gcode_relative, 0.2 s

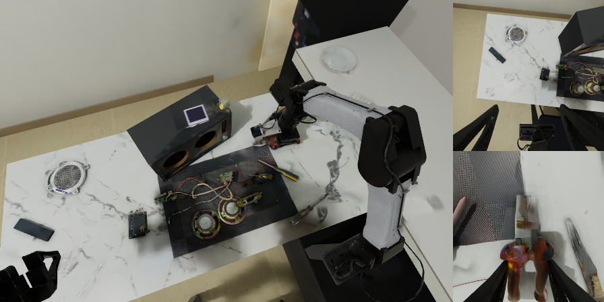R 426 -276 18, 2 10 -100, 98 -21 0, 59. L 278 359 307, 46 1 -89, 0 -100 -1, 95. Camera 171 40 720, 37 -17 -91, -41 -91 0

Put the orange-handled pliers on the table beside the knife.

T1 G91 G1 X0.8 Y-0.9 Z11.0 A0.0 B0.0 C0.0 S17.5
